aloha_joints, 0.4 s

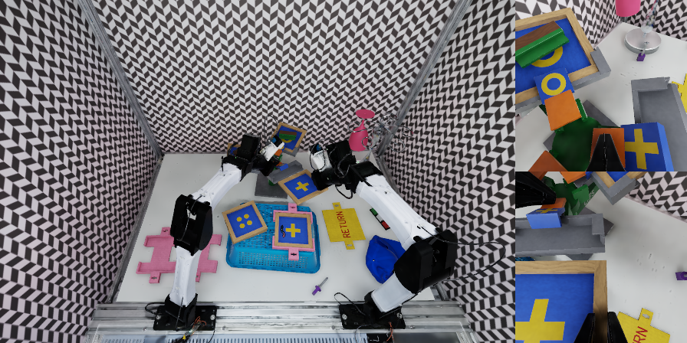R joints 19 94 89 -46 -4 -7, 412 -150 223, 55 26 -79, 46 -89 3, 12. L joints -25 124 109 -23 25 19, 515 -13 195, 48 -69 -55, -83 -56 -2, 0. Camera -107 58 905, 63 1 -78, -1 -100 -1
[-0.432, 2.156, 1.911, -0.394, 0.433, 0.328, 0.00, 0.333, 1.642, 1.547, -0.808, -0.071, -0.125, 0.13]

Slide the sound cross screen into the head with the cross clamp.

[-0.436, 2.164, 1.906, -0.406, 0.431, 0.322, 0.00, 0.325, 1.674, 1.595, -0.810, -0.126, -0.167, 0.00]
